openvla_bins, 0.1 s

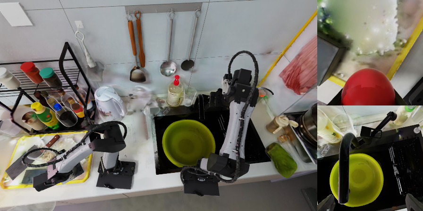R 298 -17 772, 4 8 100, 100 8 -5, 93. L -425 335 829, -19 29 94, 83 -46 31, 51. Camera 957, 1 -56 -83

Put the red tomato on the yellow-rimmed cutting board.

128 128 128 128 128 128 255 128 130 131 128 128 128 128
